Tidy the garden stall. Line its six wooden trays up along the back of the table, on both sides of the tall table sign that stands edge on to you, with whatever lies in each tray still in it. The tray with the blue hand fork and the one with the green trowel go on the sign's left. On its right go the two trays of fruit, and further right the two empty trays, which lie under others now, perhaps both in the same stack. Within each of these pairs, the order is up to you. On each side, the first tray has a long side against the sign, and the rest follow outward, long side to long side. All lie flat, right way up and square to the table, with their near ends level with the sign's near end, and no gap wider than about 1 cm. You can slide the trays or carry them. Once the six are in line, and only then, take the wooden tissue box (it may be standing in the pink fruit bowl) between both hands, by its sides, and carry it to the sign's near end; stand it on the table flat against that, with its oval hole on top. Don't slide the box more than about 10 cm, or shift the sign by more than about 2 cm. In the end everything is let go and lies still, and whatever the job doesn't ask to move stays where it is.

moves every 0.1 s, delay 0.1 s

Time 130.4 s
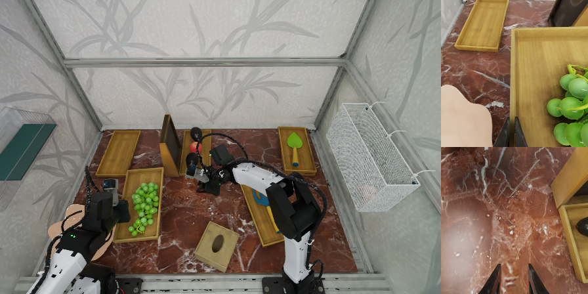C550 R477699365433574506508499600028 L417689347496563577600500505005

R494483485498494504500 L565504530516526493496
R494482488498495505500 L566501536517533493496
R494482489498496505500 L561496533517543493496
R494482489498496505500 L558488530517550493496
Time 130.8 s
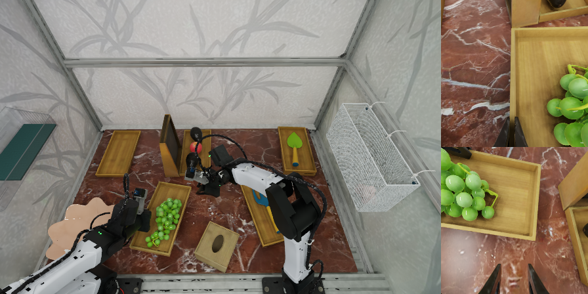C550 R476699363433574504505499600028 L434706347516569570597501477005

R495484490498496504500 L550479529517552492496
R496489493499497503500 L546476526516554492496
R497495497 L544469531516549492496
L541468532515545493496
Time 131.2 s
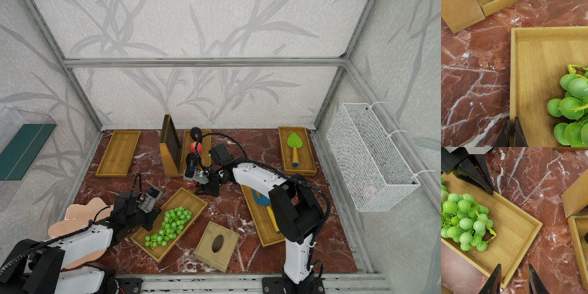C550 R475695361430571501501500600028 L442713350546570555579496439006

L535475531514536494496
L528485527512528494496
L518501517509517495496
L512510511507510495496
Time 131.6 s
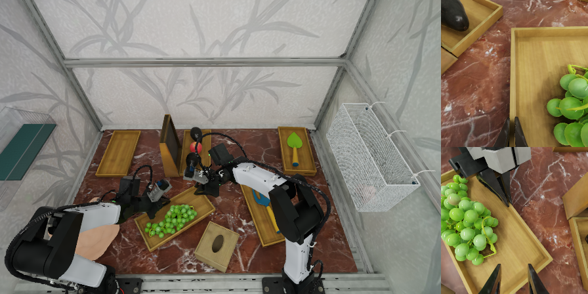C550 R475694361430571500501501600028 L450712358563566541556498417005

L509506510507506495496
L507503509507504495496
L504501504504503496496
L503500502502502497496
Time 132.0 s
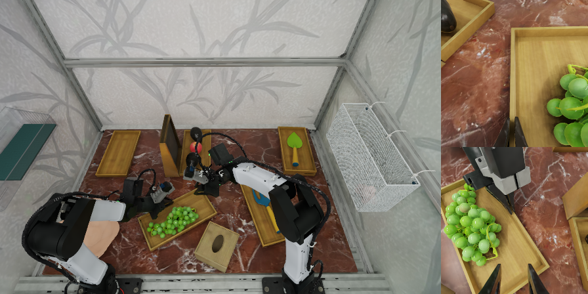C550 R475694361430571500501501600028 L452716359567563539551499414005

L502499502
L502498502
L502498502
L502499502
L502498502
L501498502
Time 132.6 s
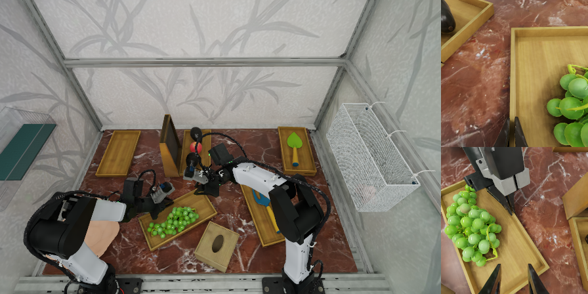C550 R475694361430571500501501600028 L452716360567562539551499414006

L501498501
L501498501
L501498501
L501498501
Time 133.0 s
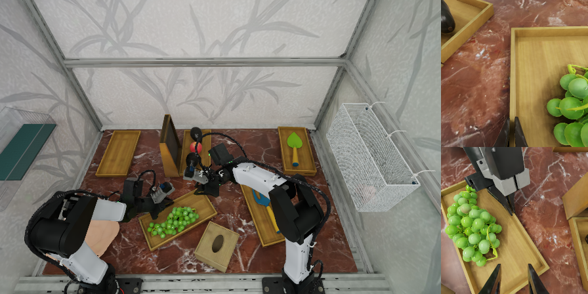C550 R475694361430571500501501600028 L452717360568562539550499414006

L501498501
L501498501
L501498501
L501498501
L501498501
L501498501
L501498501
L501498501
L501498501
L501498501
L500498501
L500498501
L500498501
hold
L500498501
L500499501500500500536
L500499501500500500536
L499499501500500501524
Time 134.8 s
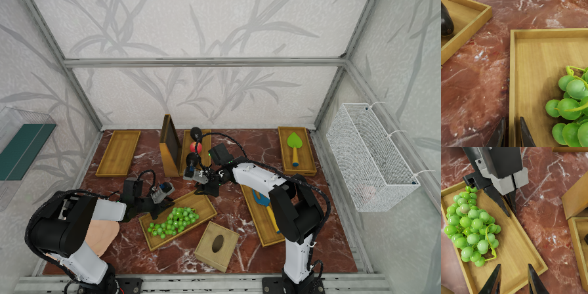C550 R475694361430571500501500600028 L453716359569561539549499413028

L498501502
L498501502
L498502501
L497503499
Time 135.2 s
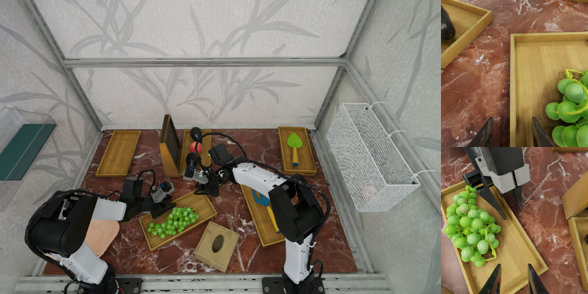C550 R475694361430571500501500600028 L453715360570560539549499413040

L497503499
L497493497498499502500
L497482495496499502500
L497471499498498502500
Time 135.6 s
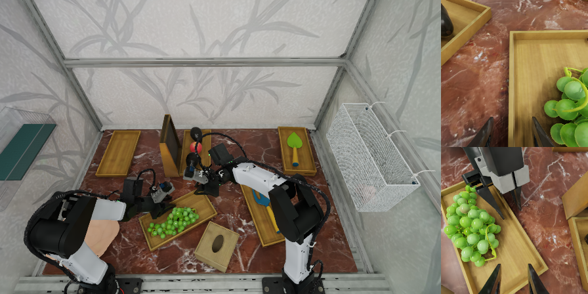C550 R475694361430571500501500600028 L453715359569561538549498413040

L497468502500498502500
L491488507498494503488
L485508510495491505488
R499491498499498500500 L476524517492487506494
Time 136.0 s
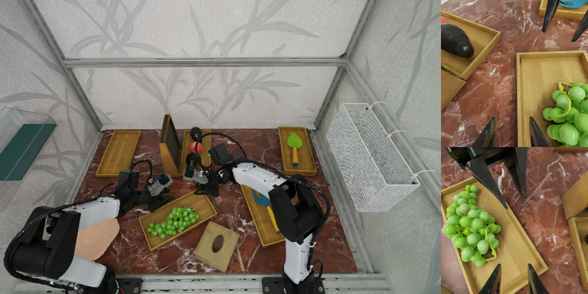C550 R475694361430571500501500600028 L452704362568560542551502414032

R498482495498497500500 L470530524491483507500
R489480493498491501500 L465522530491481507500
R482485488497485502500 L463512534492480506500
R468499484496476504500 L463500538493480505500
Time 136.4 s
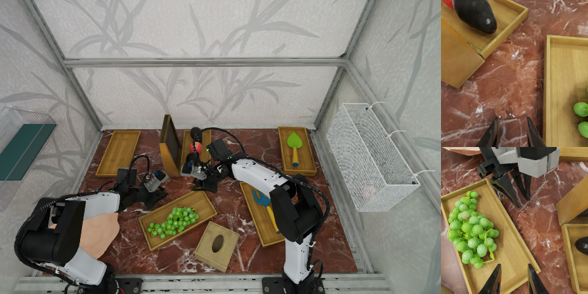C550 R472689363429570500498498600028 L443709369557567547564500423029

R458512478493469505500 L463498537492480504500
R453523478492467506500 L464500534491480504500
R454526477492467506500 L464502532490480503500
R465527479493473506500 L464504532490480503500
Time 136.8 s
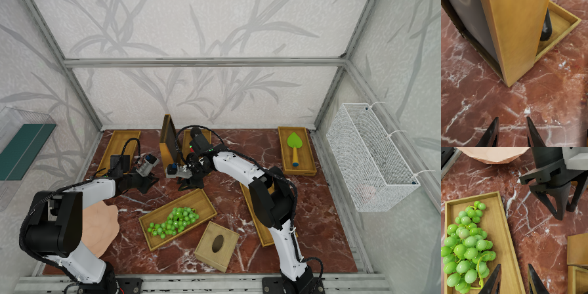C550 R457693362429568481471497596028 L433704384544570556577502437029

R475526483493479505500 L464504533490479502500
R489521484493486503500 L464505533490479502500
R497517488494492502500 L464506533490479502500
R503508488493495501500 L464507534490479502500
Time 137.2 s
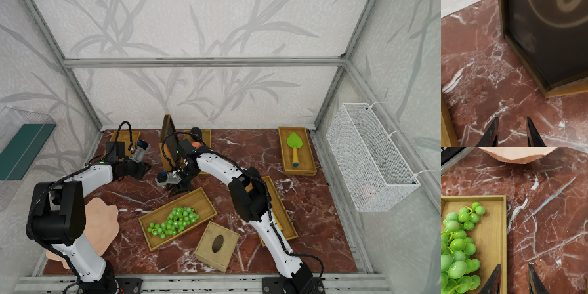C550 R447703361432566466453497588028 L423701397532573560588501452029

R503501489494497502500 L463508534490479502500
R503500489493498501500 L463510534490479501500
R503500489493498501500 L463511533489479501500
R503501490493498501500 L464514533489479500500
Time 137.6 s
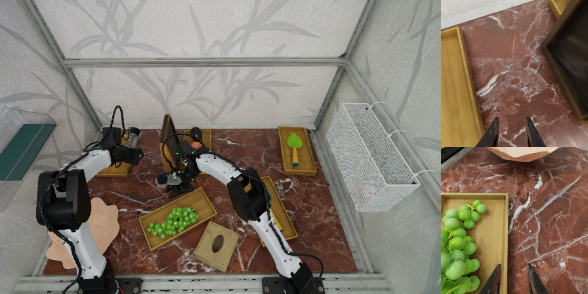C550 R447704360433565465451497587028 L412698411519577561595501470029

R503501490493498501500 L464515533489479500500
R503501491494499500500 L466520532490480500500
R503502494496500500500 L468523531491481500500
R503502496 L476529520492486500500
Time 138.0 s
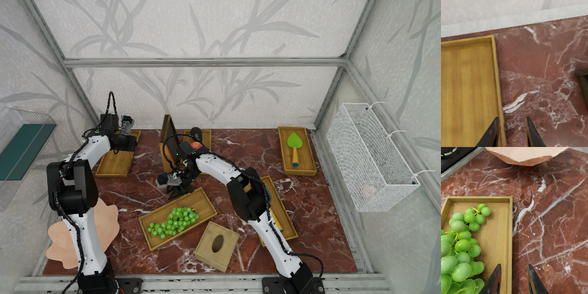C550 R447703359432563462450499587028 L403697425508579561599500487029

R503502498 L483533511493490500500
R501498501 L491529501494494500500
R500496502 L494522500496496500500
R500496502 L496515501497497501500
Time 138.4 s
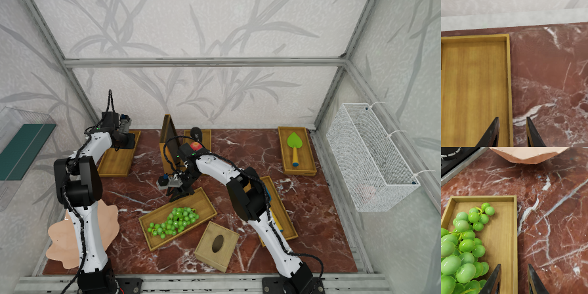C550 R448705357433562460450502587028 L399702429504582558600499495029

R500496502 L496512501498497501500
R500495502 L496512501498497501500
R500494502 L496514501498498500500
R500494502 L497513501
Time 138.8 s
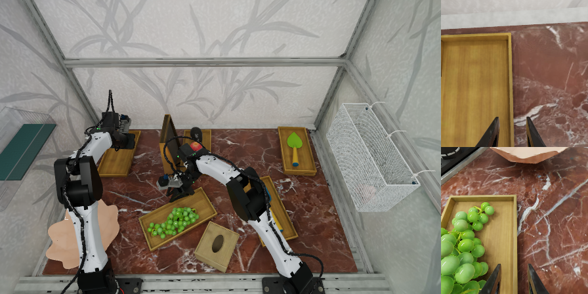C550 R448705357433562460450502587028 L398702429503582557600499496029

R500494502 L498509501
R500494501 L498503501
R499494501 L498497502
R499495501 L499496502
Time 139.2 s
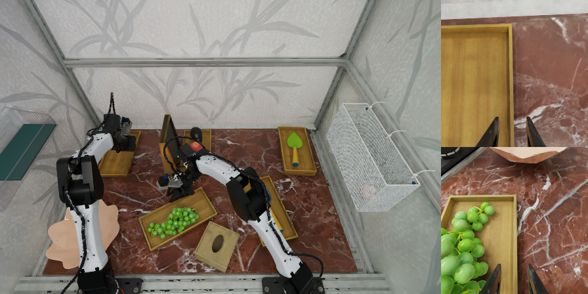C550 R448705357433562460450502587028 L398706429502583555600499497029

R500495501 L499496502
R500496501 L500497502
R500498501 L500497502
L500497501
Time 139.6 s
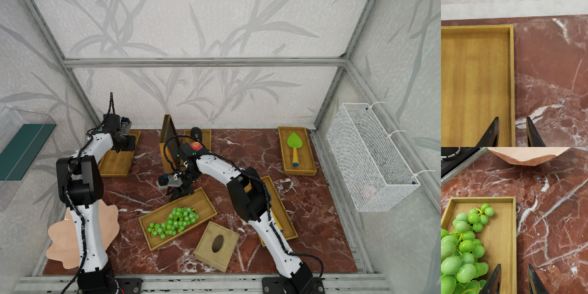C550 R448704357432562461450501587028 L397706429502583555600499498029

L501498501
R500502501
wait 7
R500510500
R500518500
R500528500
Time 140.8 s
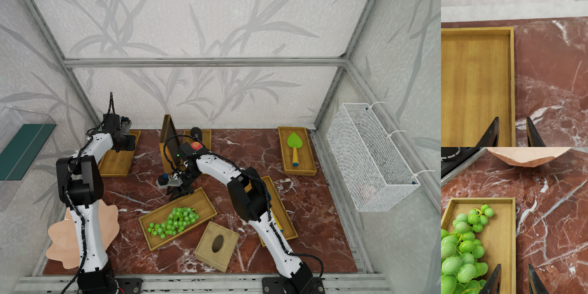C550 R448703358432562461450500587028 L397706430502583556600499498029

R501537498
R501538498
R501538498497500498500
R501534498497500497500
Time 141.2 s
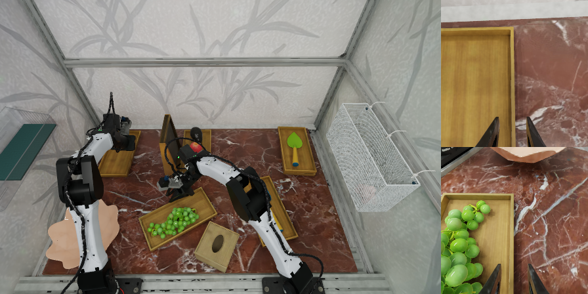C550 R447707358431562462450498587028 L397706430502583556600499498029

R502530496497500497500
R503525495497500497500
R504522496497500497500
R504521496497500497500
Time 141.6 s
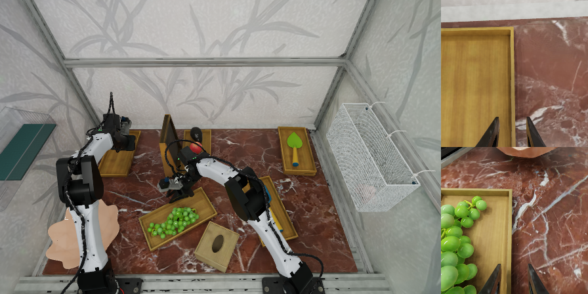C550 R447710359431562462450497587028 L397706430502583556600499498029

R504521496497500497500
R503520496497500497500
R503516497497500497500
R502508499
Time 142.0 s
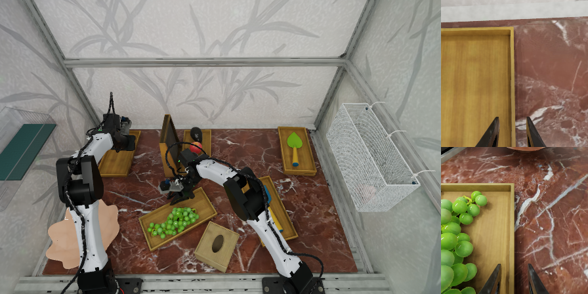C550 R448714358432562461450500587028 L397706430502583556600499498029

hold
R500498500
R500498500
R500498500
R500498500
R500498500
R500498501
R500498501
R500498501
R499498501
R499498501
R499498501
R499498501
R500498501
R499498501
R500498501
R500498501501500501472
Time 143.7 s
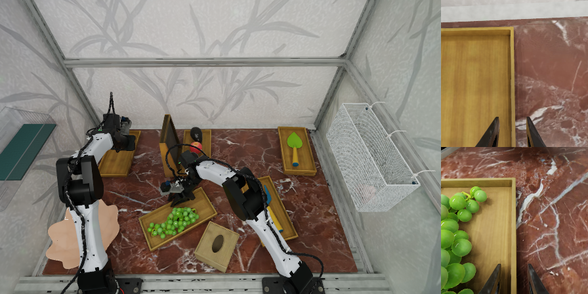C550 R448716357433562460450502587028 L397706430502583556600499498029

R500498501501500501472
R500498501501500500489
hold
hold
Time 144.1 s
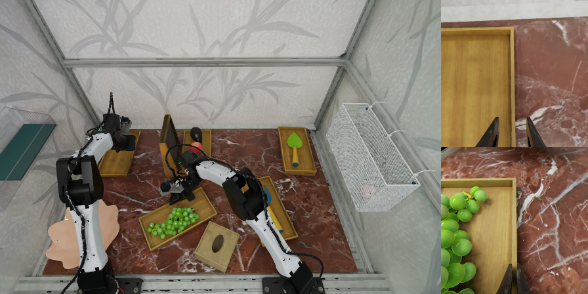C550 R448716357433562460450502587005 L397706430502583556600499498029

hold
R500478499499500501496 L499507502501499500500
R500459498 L499515503
R499446498498500502496 L499524503
R498437497498500503496 L500532502
R503434500498501505496 L500534501
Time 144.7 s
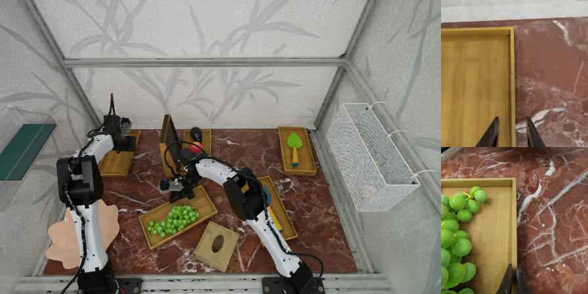C550 R448712358434564461451503587005 L397707430502582558600500498029

R508437503498502505496 L500537499
R525443514498507505496 L499532499
R540447526498512505496 L499529499496499500500
R555452537498518505496 L499526499496499500500
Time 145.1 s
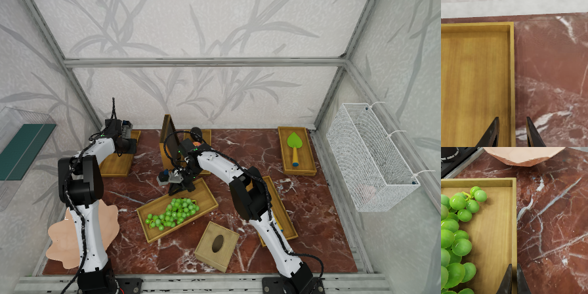C550 R451699361432564464453501588005 L397711430502581559600500498029

R563456541498521505496 L499524499496499500500
R563462540499524505496 L499522499496499500500
R560466539500525505496 L500521499496499499500
R558469538501527506496 L500518499497499499500
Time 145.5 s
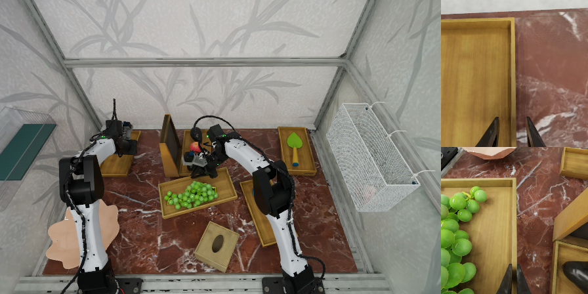C550 R474691376426564481477502597005 L397714430501582558600500498029

R557469540502530506496 L499509500
R556471540502533507496 L500499502
R555471542503536507496 L500498502
R554473546505538507496 L500498502
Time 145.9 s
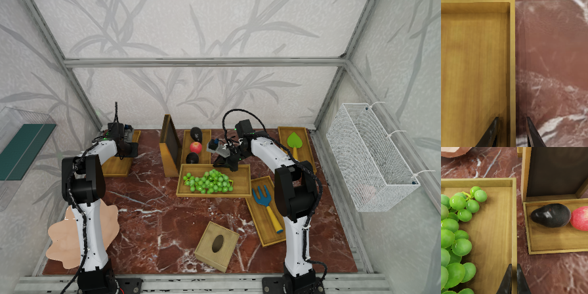C550 R495687387424565506510503600005 L397717429501583556600499499029

R552473548506540507496 L500498501
R547476550507541507496
R545477551508543507496
R540480553509543507496
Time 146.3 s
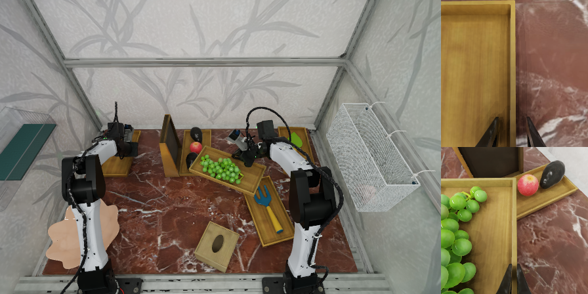C550 R514687399433566536549503587005 L397717430501583556600499499029

R538480554510544507496
R534481555511544507496
R532482556512544506496
R528489556513544506496
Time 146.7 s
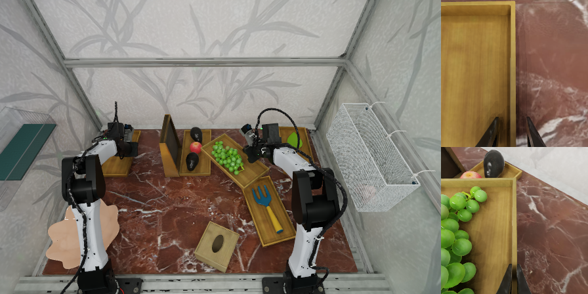C550 R526690411455566560581502559005 L397717430501583556600499499029

R525499557512544506496
R514514555511541507496
R505519555512539506496
R494519548513530506496
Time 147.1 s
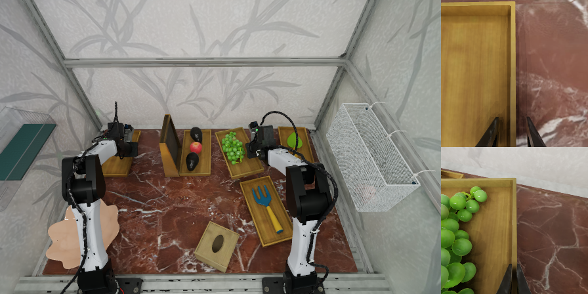C550 R535699422485568572598499521005 L397717430501583556600499499029

R487517541514522505496
R481507531514513505496
R476499526514507505496
R476499518511504503496
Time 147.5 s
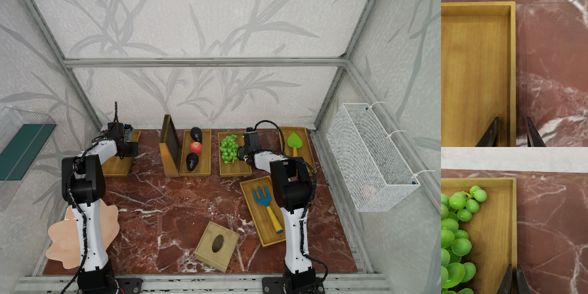C550 R532713428499568574600499502005 L397717430501583556600499499029

R475503514508502502496
R477503512507501502496
R479504511506500501496
R485502509505500501496
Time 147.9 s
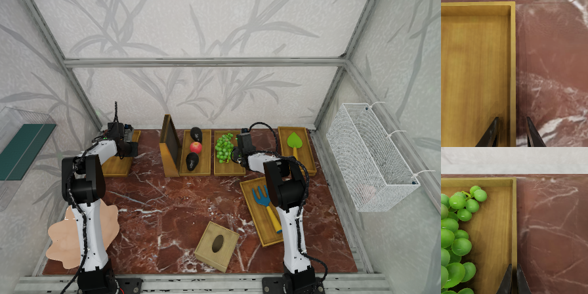C550 R527714429500565576600500500005 L397717430501583556600499499029

R489502508505500501496
R492501508504499501496
R492501508504499501496
R492501508504499501496
R492501508504499501496
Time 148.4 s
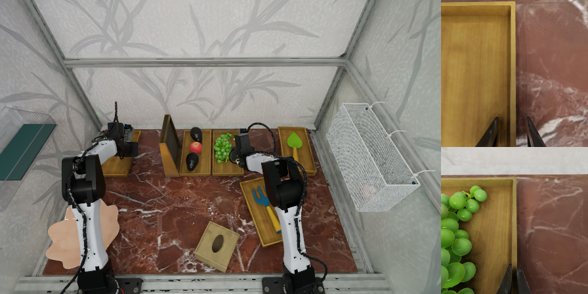C550 R526714430500564577600500500005 L397717430501583556600499499029

R493500507504499500496
R495499504
R496498502
R498497502
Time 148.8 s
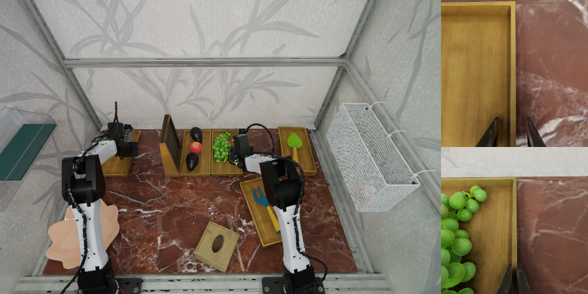C550 R524715431500563578600501500005 L397717430501583556600499499029

R499497501
R499497501
R499497501
R499497501
R499497501
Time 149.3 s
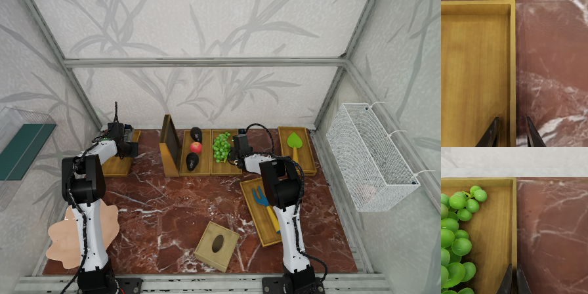C550 R524715431500562578600500500005 L397717430501583556600499499029

R500498501
R500498501
R500498501
R500498501
R500498501
R500498501
R500498501
R500498501
R500498501
R499498501
R500498501
R500498501
R500498501500500501530 L500500501500500500472
R500498501500500501530 L499500500500500500472
R500499500500500501521 L500500501500501500490
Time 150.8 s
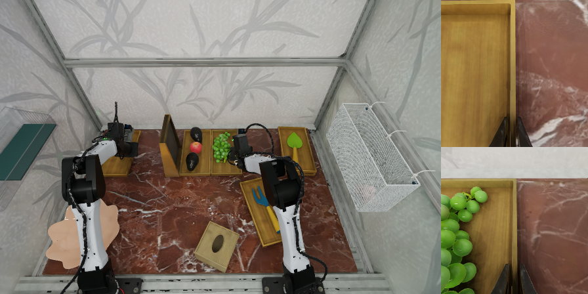C550 R524715432499561579600500501023 L397717430501583556600500499008

R501503498 L500500500
R501505496
R502505496
R502494494496500499500 L500478501500500500496
R502483492495500499500 L500457502501500501496
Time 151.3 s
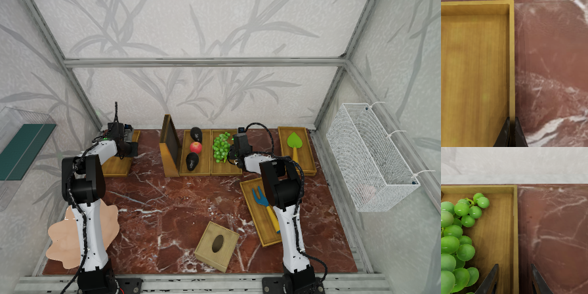C550 R524714433499560580600501501034 L397717430501583556600500499005

R499468489494496499500 L502442496501498501496
R495449489496492499500 L504429492504497501496
R488441478495481500494 L511420475506493501496
R484444466493471499494 L518416462507490501496
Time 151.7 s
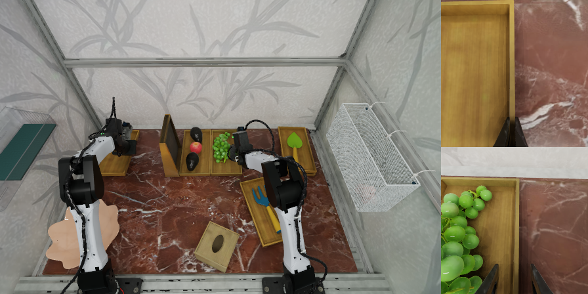C550 R523709429496566575600500505033 L397709426501585553600499501005

R480461450488462497500 L527425445505489502496
R478480437483456494500 L530438438504488501496
R478500429480454491500 L529453433502487501496
R477510425479453489500 L527463430501486501496
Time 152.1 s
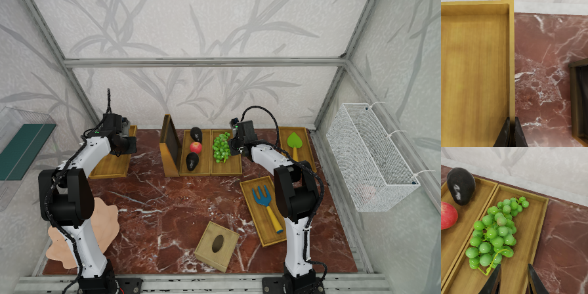C550 R515693419473570567592499539028 L408688409497583556600498507005

R474513425481452488500 L526469428501486502496
R473508426483452488500 L527472427502487502496
R469501430487453488500 L529478427502488502496
R466499431488453488500 L529485427502489502496
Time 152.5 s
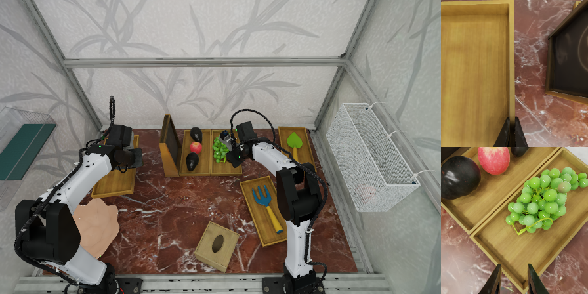C550 R508697401460583538567498574028 L420680385494583555599498514006

R471503437490459488500 L531495428501492502496
R477507444490465489500 L532503429501494503496
R487512455490474491500 L536510434501499503496
R492513464491481492500 L539514439502504503496
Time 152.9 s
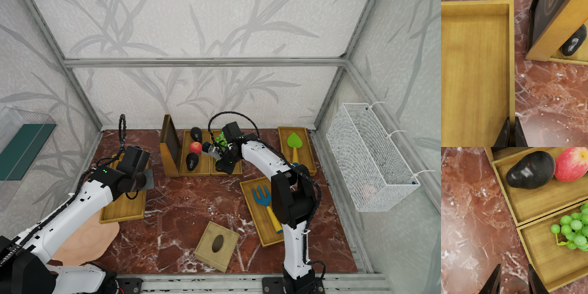C550 R496694387458588520533495594028 L436678361496583556599496512006

R498514474491489495500 L543520448503512502496
R501514480491494496500 L547524455504519502496
R503513485492497497500 L548525467505527502496
R503512487492498497500 L552523477507534500496
